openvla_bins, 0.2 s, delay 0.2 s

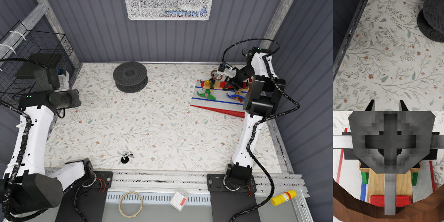R 310 -134 953, -48 34 81, 29 -81 51, 48. L -387 -49 756, -11 -9 99, 98 -16 9, 28. Camera 818, -1 -56 -83

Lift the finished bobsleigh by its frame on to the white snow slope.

128 128 128 129 128 128 10 128 128 128 128 128 128 78
